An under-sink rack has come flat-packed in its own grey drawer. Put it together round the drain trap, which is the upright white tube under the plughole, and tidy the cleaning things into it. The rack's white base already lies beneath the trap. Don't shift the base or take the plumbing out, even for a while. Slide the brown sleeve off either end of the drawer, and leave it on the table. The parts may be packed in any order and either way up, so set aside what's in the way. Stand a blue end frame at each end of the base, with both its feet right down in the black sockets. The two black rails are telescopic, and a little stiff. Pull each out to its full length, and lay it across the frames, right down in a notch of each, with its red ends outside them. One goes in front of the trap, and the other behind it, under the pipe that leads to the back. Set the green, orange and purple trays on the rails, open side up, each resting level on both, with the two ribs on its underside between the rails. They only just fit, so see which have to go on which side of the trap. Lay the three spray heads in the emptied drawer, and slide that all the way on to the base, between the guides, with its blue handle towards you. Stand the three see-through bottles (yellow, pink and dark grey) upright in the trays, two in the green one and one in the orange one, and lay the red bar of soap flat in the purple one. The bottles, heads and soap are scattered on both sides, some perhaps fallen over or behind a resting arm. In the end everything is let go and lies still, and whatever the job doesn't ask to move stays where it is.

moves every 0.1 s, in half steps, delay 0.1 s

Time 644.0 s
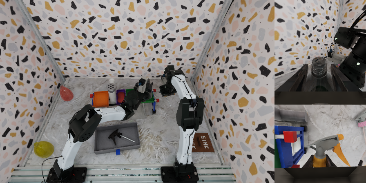C550 R552687398495598521597500522031 L521653400548484586587500452054

R476444433502478500490 L465488448
R473446415498476500490 L448498429
R476452431500480500490 L461502442
R478448431500478502490 L453500454500498498500
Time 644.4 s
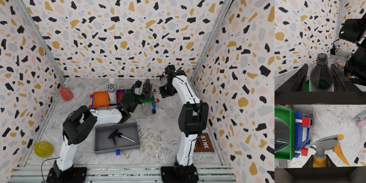C550 R549680390493597522595500531031 L515651393548483586588499452054

R480450425500478502490 L438504465496496500500
R477450413496476502490 L418510464492492504500
R478458427498480502490 L436504473494494500500
R470458428498478502490 L429500488494492500500
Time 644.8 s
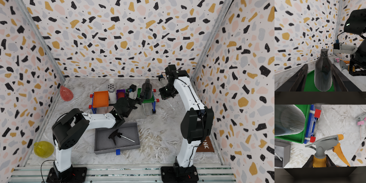C550 R547672381491597522592500540031 L507649386547484587588500452054

R466468422498476500490 L420508496490490503500
R457468410496472500490 L404518497484490505500
R466472426496478500490 L426516500486492505500
R458482432498478502490 L428518498484494505500
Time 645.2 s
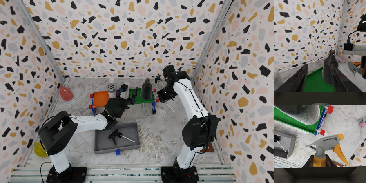C550 R542667372488597521587500550031 L495645384543483589590498457054

R448498435498478502490 L428532498482494507500
R434506430496474500490 L414542495479494511500
R447500447498478502490 L434538498480496509500
R448504457502482502490 L438534495480498507500
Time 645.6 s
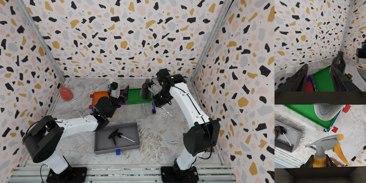C550 R533666363486597518580500560031 L482642383537486592592497462054

R444514459500484502490 L436538494478498509500
R433522456500482502490 L419544492477496511500
R444514467502486502490 L438542495478498509500
R446514471504488504490 L440540493478498507500
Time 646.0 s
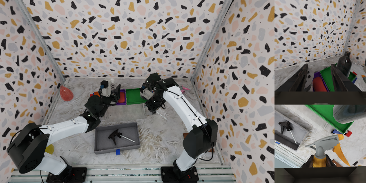C550 R523669357485598515572501569031 L470639382533489594594497466054

R444516469506488504490 L440548493476500509500
R432522464504484504490 L421552492472498510500
R446514469504488502490 L440546495476498507500
R449512475506490502490 L442548493476500507506
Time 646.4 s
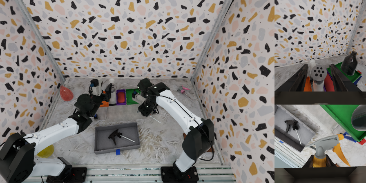C550 R513673352483598513565502576031 L458637381529492595595496470054

R445520475504488502490 L442556495474500509506
R432530468502484500490 L422560496470498510500
R446526473500488500490 L442554495474500507500
R447532477500490498490 L446562497474502505500
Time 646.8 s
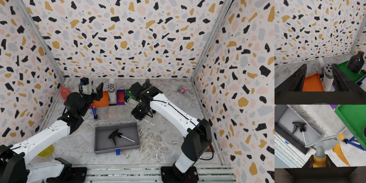C550 R503674348480597513558501581031 L446636381525496597597497475059

R445536475500488498490 L444574501472502506500
R434540470500486498490 L426582506470498506500
R446534473500488498490 L446570503474500503500
R447532475500488500490 L452570503476502503500
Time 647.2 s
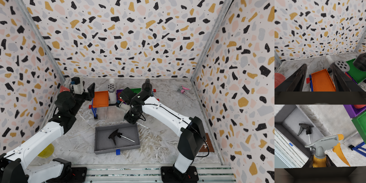C550 R493678343479597511551501586031 L434638382521502598598497479059

R445530475502488500490 L450578507476502501500
R430534470502484500490 L431586512476498501500
R443528475502488500490 L450578507478500501500
R441522479502488502490 L455580511478502501500
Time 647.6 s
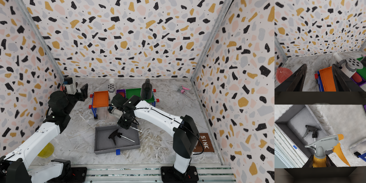C550 R484684338480598508543501590031 L423642383517506598599497483059

R435516482504488504490 L453586515476504503500
R423518476504484504490 L433596520474500503500
R437518477502486502490 L453586513478500503500
R439522477502486502490 L457582510480502501500
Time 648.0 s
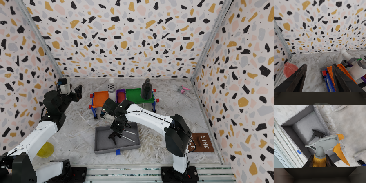C550 R474687334479597507535501594031 L412648385513512598599497487059

R439522477502484502490 L453578513480502501500
R424524472502480504490 L431582518480498501500
R438520473502482502490 L449570513482500501500
R449530477502486502490 L455560513486502501500
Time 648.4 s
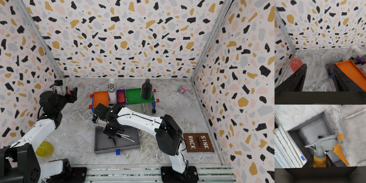C550 R465692331478597505528501596031 L403656387510519598600497491059

R457540482502488502490 L451554515488502503500
R451552483502488502490 L433558520488498503500
R459542484502490502490 L447548517490500501500
R471524490502492504490 L449544517492500500500
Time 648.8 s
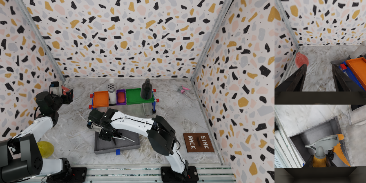C550 R458698328479598504522501597031 L393663389506525597600497494059

R484502497502496506490 L447542519492502502500
R488494503502498506490 L431548522490498503500
R494496500 L447546517490500501500
R496496498 L449548515490500501500
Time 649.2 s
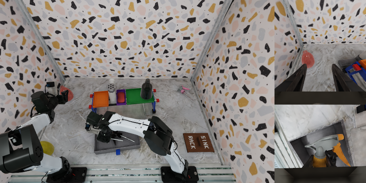C550 R456700327478597504521501598031 L383668392503528596600498498059

R496496498 L445550517488500501500
L435554520488498501500
L445554515488498501500
L463554518488500499500
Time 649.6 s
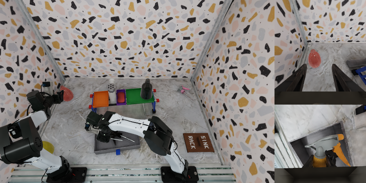C550 R456700327477597504520500598031 L373672394499531595600500501059

L477550521490502497500
L479548525492502496500
L481548519492502496500
L483544515492502496500
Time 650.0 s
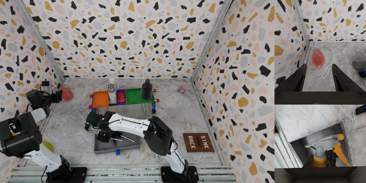C550 R455700327477597504520500598031 L369676398498533594600501502059

L485536513494502496500
L485534513494502496500
L487536511494502496500
L487540511494502496500
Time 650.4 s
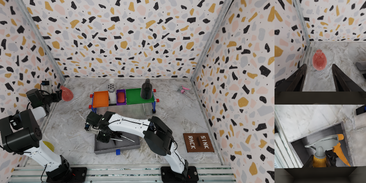C550 R455700327477597504520500598031 L366677401498534594600501502059

L488540509494502496500
L490536507494502496500
L494532502494502496500
L496530500496502496500
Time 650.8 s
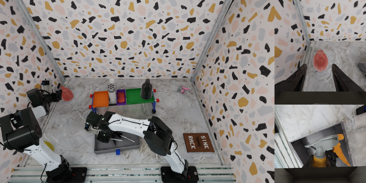C550 R455700327477597504520500598031 L365679402497534594600501502059

L496532498494502494500
L496532498494502494500
L496532498494502494500
L498530498494502496500
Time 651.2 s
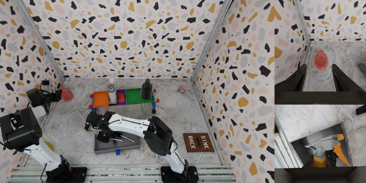C550 R455700327477597504520500598031 L365679402498535594600501502059

L500518498
L502508498
L502502498
hold
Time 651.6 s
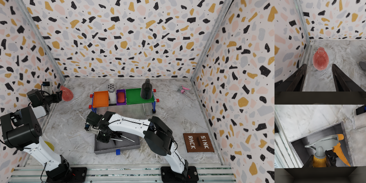C550 R455700327477597504520500598031 L365682402499536593600500501059

hold
hold
R500524500 L505514526
R498544500 L509522546500498498500
R496550502 L511526555
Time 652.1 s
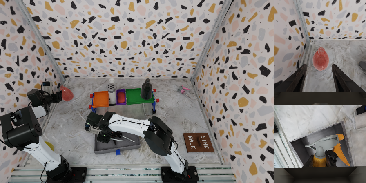C550 R456701327477597504520501598031 L364683403499536593600500501059

R490548505 L513522553
R486544505 L509508550
R488546505 L501498546504494500500
R490546503 L498496538504494500500
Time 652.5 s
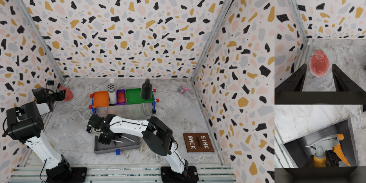C550 R456706326476597504520500598031 L365688410500538592600499500059

R492540502 L499498526504494500500
R494542502 L503502522
R496546502 L503504522
R498550500498498494490 L503502526
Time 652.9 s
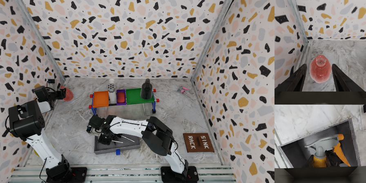C550 R455707327475597505520500598031 L365689414499538593600500501059

R498554500498498494490 L504500528
R500556500498498492490 L504500528
R500552500498500492490 L503498522
R500544500498500494490 L505498514
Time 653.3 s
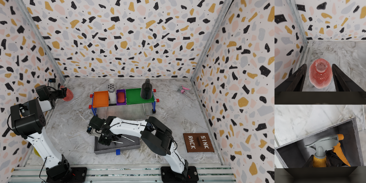C550 R455710327475597505520500598031 L365690417499538593600500501059

R500540500498500494514 L505496510
R500536500498500494512 L505496510
R500536500498500494511 L505496510
R502536500498500494500 L505496510
